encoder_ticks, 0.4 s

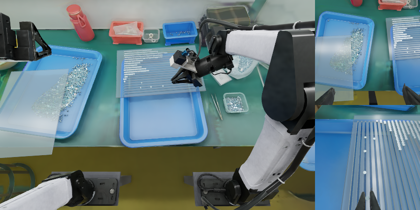R joints 5 120 80 -50 -53 -90, 366 -61 62, -7 80 -59, 100 9 1, 5. L joints 14 77 100 -84 7 11, 276 276 311, 49 0 -87, 1 -100 1, 92. Camera 50 1 552, 40 0 -91, 0 -100 0
2102,3414,2962,1477,1441,1027,5,2202,2927,3180,1090,2131,2176,92

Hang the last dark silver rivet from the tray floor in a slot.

2103,3418,2943,1490,1444,1028,1,2202,2927,3180,1090,2131,2176,92
